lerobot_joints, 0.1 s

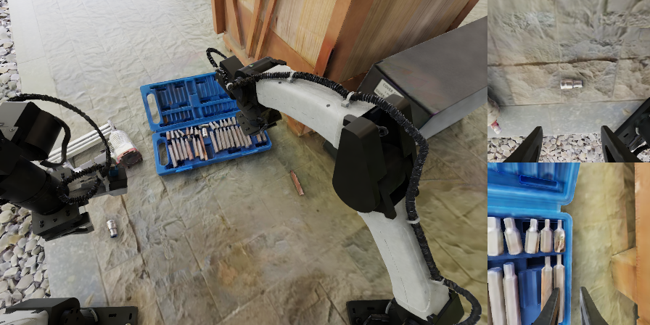R joints 35 142 126 -64 24 14, 463 -65 48, 37 -24 -90, 26 -90 35, 20. L joints 0 72 55 -73 1 64, 192 309 113, 0 -2 -100, -90 -44 1, 58. Camera 45 4 561, 50 -2 -86, -2 -100 1
{"right_j1.pos": 35.3, "right_j2.pos": 142.0, "right_j3.pos": 125.8, "right_j4.pos": -63.7, "right_j5.pos": 24.4, "right_j6.pos": 14.0, "right_grip.pos": 21, "left_j1.pos": -0.3, "left_j2.pos": 72.2, "left_j3.pos": 55.0, "left_j4.pos": -72.8, "left_j5.pos": 0.8, "left_j6.pos": 64.0, "left_grip.pos": 61}

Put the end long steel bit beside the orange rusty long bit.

{"right_j1.pos": 35.2, "right_j2.pos": 142.4, "right_j3.pos": 126.0, "right_j4.pos": -63.4, "right_j5.pos": 24.0, "right_j6.pos": 13.8, "right_grip.pos": 21, "left_j1.pos": -0.3, "left_j2.pos": 72.2, "left_j3.pos": 55.0, "left_j4.pos": -72.8, "left_j5.pos": 0.8, "left_j6.pos": 64.0, "left_grip.pos": 62}
